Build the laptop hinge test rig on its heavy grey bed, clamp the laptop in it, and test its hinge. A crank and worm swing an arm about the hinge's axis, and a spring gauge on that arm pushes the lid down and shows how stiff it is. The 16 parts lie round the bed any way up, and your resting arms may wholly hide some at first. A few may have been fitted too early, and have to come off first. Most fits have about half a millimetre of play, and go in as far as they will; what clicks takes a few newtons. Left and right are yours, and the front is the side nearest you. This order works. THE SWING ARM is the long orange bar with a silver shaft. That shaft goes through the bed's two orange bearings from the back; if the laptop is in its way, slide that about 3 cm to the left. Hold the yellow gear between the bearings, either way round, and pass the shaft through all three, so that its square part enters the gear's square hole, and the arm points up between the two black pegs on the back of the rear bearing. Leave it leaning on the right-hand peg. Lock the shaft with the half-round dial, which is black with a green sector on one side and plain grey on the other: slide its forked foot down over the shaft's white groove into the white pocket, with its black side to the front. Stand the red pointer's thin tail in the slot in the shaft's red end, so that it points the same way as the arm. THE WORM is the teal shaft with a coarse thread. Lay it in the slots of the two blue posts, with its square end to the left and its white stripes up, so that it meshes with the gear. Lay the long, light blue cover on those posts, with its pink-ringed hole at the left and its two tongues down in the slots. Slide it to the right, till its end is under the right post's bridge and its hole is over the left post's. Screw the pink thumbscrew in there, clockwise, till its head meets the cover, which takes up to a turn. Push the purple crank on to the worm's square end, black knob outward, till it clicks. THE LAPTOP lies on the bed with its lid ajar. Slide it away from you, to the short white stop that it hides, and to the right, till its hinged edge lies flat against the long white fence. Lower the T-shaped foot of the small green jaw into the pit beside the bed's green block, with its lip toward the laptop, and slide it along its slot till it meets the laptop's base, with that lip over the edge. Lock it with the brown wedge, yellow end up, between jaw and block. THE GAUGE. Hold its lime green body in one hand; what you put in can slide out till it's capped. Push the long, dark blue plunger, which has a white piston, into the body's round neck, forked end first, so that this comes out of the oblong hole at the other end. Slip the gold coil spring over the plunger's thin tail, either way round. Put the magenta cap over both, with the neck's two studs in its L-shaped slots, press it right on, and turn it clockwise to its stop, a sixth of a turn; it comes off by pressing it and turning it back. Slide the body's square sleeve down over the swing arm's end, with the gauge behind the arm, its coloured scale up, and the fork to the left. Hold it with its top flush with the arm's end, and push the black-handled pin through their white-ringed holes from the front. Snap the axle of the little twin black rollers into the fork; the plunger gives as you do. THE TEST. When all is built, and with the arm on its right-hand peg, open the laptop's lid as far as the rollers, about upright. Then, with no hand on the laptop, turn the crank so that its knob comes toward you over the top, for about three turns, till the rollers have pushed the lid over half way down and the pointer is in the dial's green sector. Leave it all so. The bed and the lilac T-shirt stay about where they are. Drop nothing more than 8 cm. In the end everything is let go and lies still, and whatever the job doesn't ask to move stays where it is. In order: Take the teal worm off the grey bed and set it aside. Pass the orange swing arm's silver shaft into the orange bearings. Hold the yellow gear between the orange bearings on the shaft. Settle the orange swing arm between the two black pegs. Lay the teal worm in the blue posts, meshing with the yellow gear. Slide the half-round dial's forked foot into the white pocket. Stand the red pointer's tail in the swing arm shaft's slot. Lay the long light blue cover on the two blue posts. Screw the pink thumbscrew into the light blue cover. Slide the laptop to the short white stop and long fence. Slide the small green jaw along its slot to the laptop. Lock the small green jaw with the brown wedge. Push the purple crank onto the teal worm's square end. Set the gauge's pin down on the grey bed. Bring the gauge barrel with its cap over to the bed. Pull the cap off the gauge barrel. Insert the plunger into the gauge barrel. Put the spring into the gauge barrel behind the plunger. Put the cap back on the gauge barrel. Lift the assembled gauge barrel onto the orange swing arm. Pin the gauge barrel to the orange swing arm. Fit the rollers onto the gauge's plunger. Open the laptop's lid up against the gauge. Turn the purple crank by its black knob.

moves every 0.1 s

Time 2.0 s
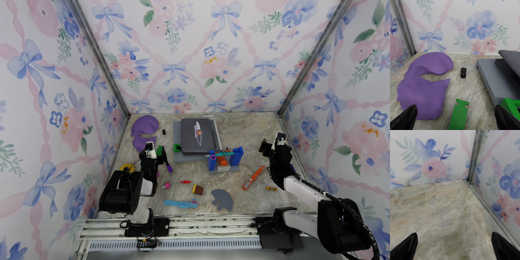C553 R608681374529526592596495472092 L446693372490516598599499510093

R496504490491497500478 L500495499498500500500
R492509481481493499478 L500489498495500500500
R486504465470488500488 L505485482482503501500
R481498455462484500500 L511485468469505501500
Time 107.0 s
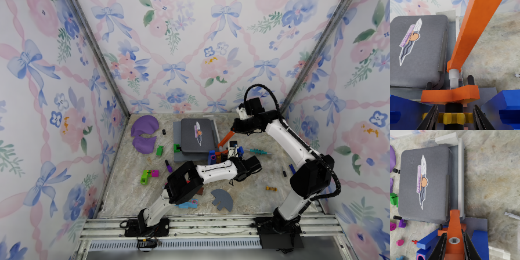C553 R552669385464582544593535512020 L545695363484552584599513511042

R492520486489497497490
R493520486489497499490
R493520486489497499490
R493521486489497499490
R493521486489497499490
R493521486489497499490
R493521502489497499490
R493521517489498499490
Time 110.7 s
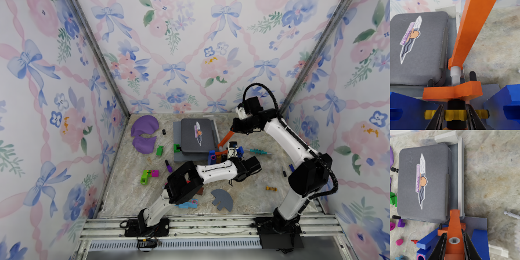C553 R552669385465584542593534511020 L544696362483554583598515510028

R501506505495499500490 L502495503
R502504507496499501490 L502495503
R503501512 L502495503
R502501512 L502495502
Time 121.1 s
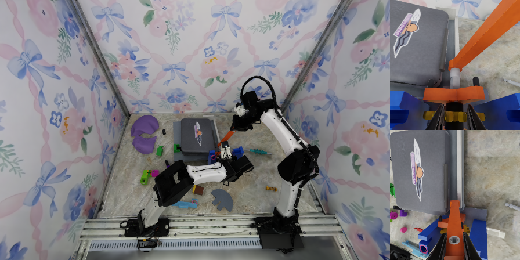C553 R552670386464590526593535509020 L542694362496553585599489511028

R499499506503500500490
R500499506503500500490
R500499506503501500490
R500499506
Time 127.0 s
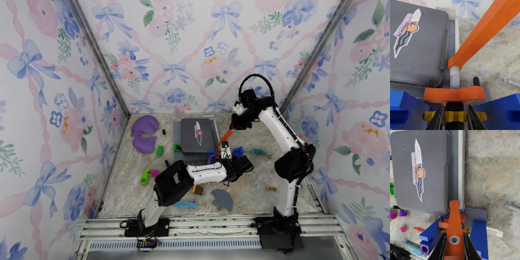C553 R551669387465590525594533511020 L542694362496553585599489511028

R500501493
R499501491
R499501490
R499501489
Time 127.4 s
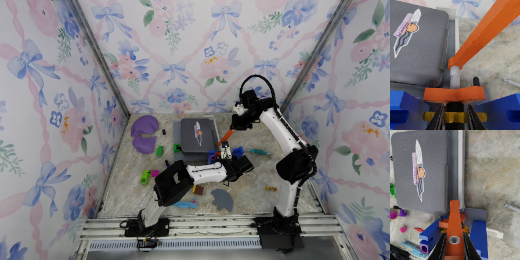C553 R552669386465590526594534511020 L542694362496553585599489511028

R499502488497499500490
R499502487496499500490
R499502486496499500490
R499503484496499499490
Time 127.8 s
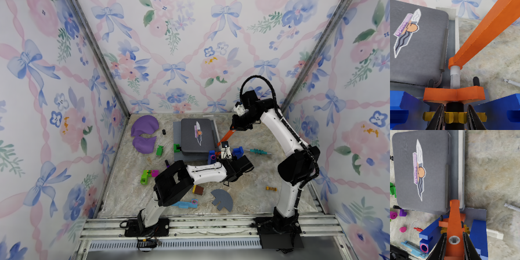C553 R552668385465590527594533511020 L542694362496553585599490511028

R500503483496499499490
R499503483495498499490
R500500500500500500490
R500500500
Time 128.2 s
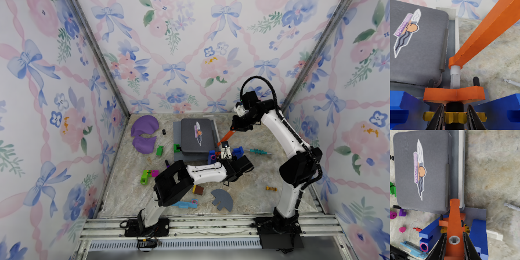C553 R552668384465589528594533512020 L542694362496553585599490511028

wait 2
R500502503498500500490
R501504506
R501505508496500500490
R501505508496500500490
R501506510495499500490
R500507511495499500490
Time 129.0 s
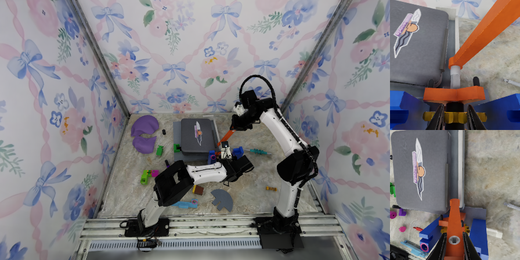C553 R551668385466590526594532511020 L542694362496553585599489511028

R500508512495498500490
R499508510496498501490
R500508508497498501490
R500508506498499501490
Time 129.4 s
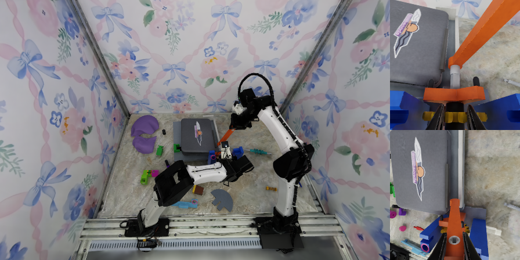C553 R551668387466591524594532511020 L542694362496553585599489511028

R500508506
R500508506
R500508506
R500507506
R500507505
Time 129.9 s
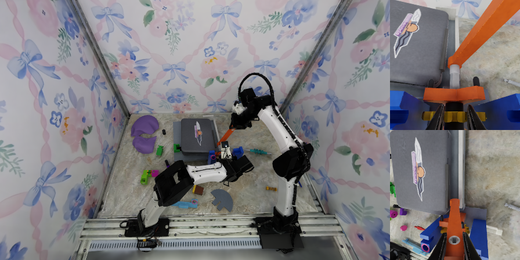C553 R551669387465591523594533511020 L542694362496553585599489511028

R499506503
R500505502
R501504502
R501503502
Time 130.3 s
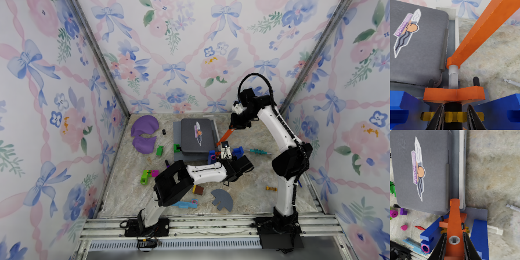C553 R551670388464591522593534511020 L542694362496553585599490511028

R501503502
R501502501
hold
hold
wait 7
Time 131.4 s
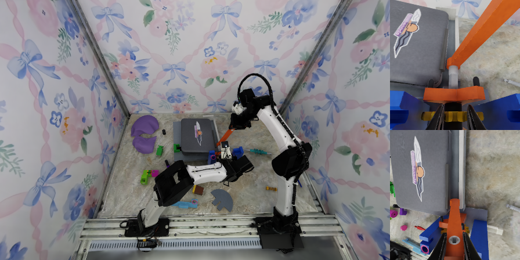C553 R551670388465591522593534511020 L542694362496553585599489511028

hold
hold
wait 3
R501498501499500500490
R500498501
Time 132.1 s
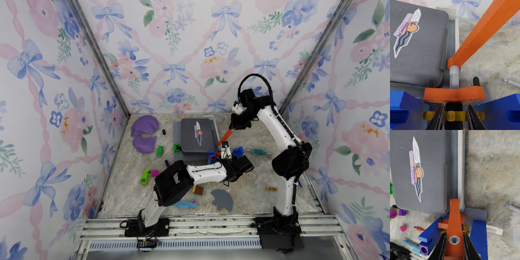C553 R551670388465591522594534511020 L542694362496553585599490511028

R499497502498499499490
R498498501497499499490
R499499499496499499490
R501501495496499499490
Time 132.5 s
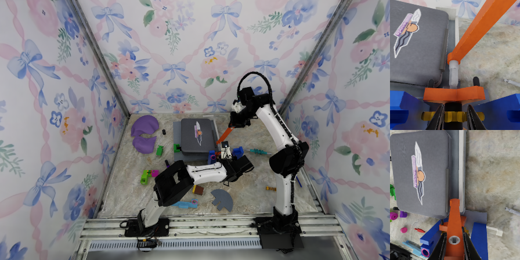C553 R550670390465591522594534511020 L542694362496553585599489511028

R502501493496499499490
R501501493496499499490
R501500493496499499490
R501501493497499499490
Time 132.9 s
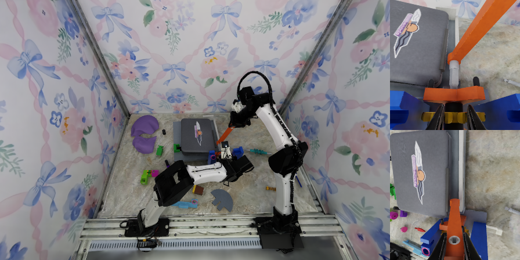C553 R550669390465591522594533511020 L542694362496553585599490511028

R501503494497500500490
R501503495
R501502496
R500500497
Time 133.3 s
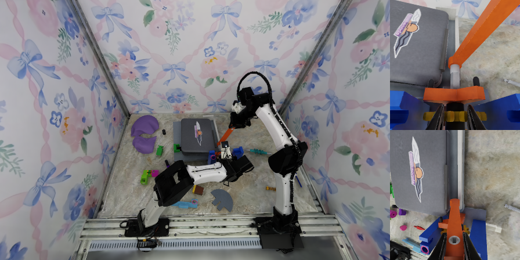C553 R551670389466592519594533510020 L542694362496553585599490511028

R499499498
R499499499
R499498499
R499497500
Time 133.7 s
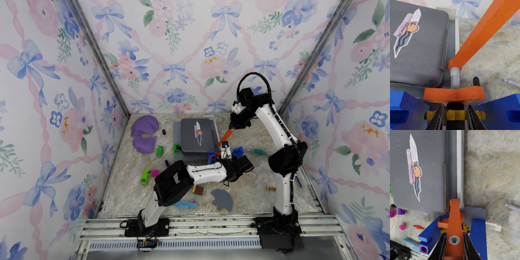C553 R551671389466592518594532510020 L542694362496553585599489511028

R499496500
R499496500
R499496500
R499496500
R499496500
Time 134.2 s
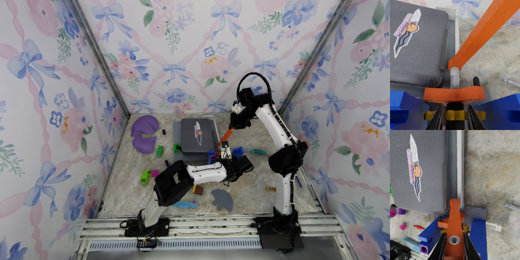C553 R551671389466592518594533510020 L542694362496553585599489512028

R499496500
R499496500
R500496500
R500497501
R500497501
R500498501
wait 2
R501498501
R501497501
R501497500
R500497500
R499498498
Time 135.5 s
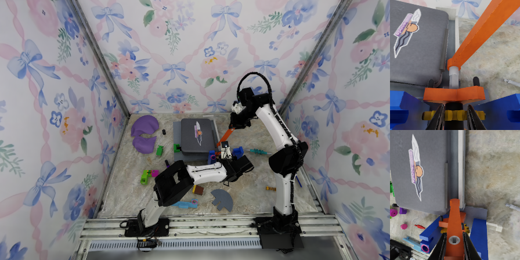C553 R551670389465592519594533510020 L542694362496553585599489512028

R498498497500499500490
R499499496
R500501495
R500501494
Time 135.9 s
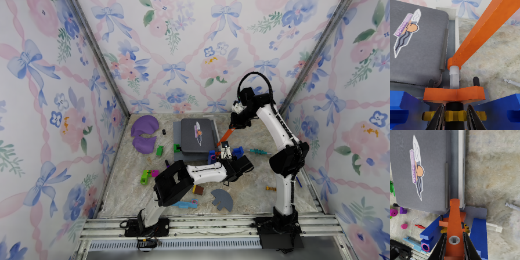C553 R551669388465592519594533510020 L542694362496553585599489512028

R500501493
R499501492
R499502492
R499502491
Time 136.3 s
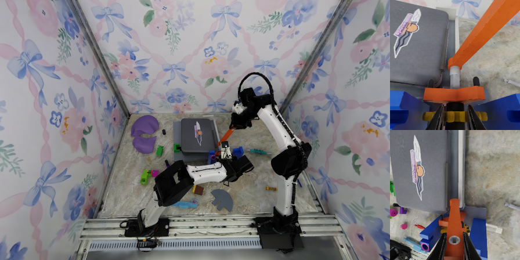C553 R551669387465591521594534511020 L542694362496553585599489512028

R499502490
R499502489
R499502488
R499503487497499499490
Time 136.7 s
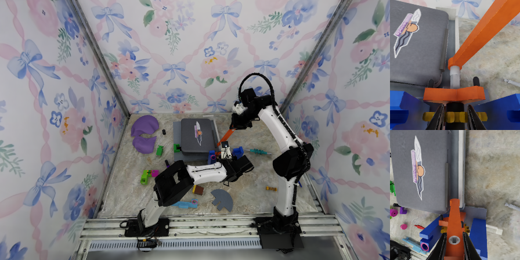C553 R551669387464591522593534511020 L542694362496553585599489512028

R499503486497499499490
R500500500500500500490
R500500500
hold
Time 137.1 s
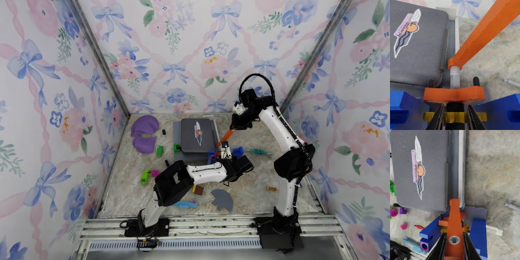C553 R552669386464591523593534511020 L542694362496553585599489512028

hold
R498502498497499499490
R497504497495499498490
R497505495494499498490
R497507492493499499490
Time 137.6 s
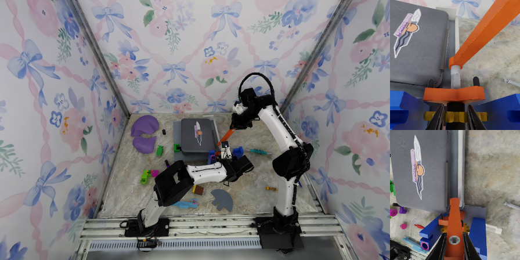C553 R552669387465591521594533511020 L542694362496553585599489512028

R498507490494499499490
R497507489494499499490
R498507488494499499490
R498507487494499499490
R498507485494499499490
R498508484494499499490
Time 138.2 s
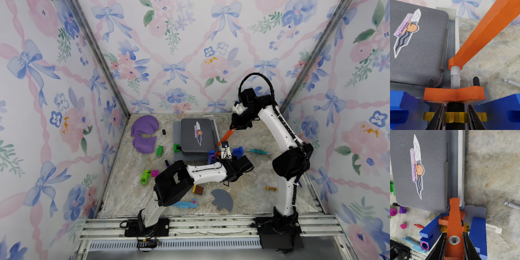C553 R552669386465591521594533511020 L542694362496553585599489512028

R498507485494499499490
R498505488495499499490
R498504490496499499490
R498504490496499499490
R498504490496499499490
R498504490496499499490
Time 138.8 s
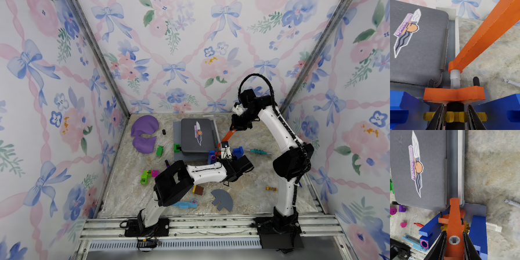C553 R552670385466592519594533510020 L542694362496553585599489512028

R498504491496499500490
R499502495
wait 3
R500500496499500500490
R501500491498499500490
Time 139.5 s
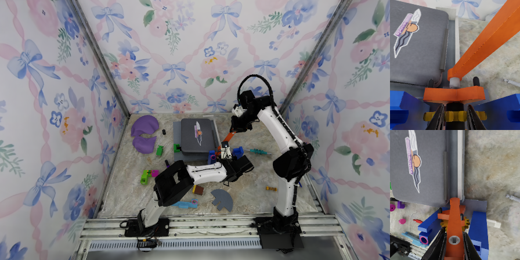C553 R551670382466593516594532510020 L542694362496553585599489512028

R500501488496499499490
R498501487495499498490
R495500489496499496490
R492499489497499493490
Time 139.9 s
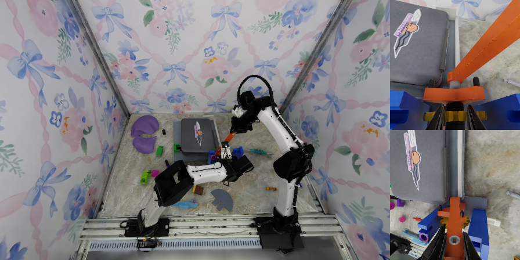C553 R551670380468593515595531511020 L542694362496553585599489512028

R493499490497499494490
R496502493497501496490
R504506497496502502490
R510508499496502506490
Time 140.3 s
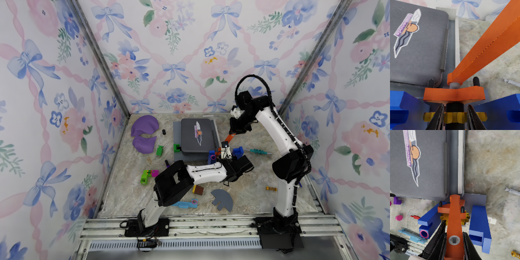C553 R550669378470594515595528511020 L542694362496553585599489512028

R512509499496502509490
R511509499496500511490
R507508498497500507490
R504506497497501504490
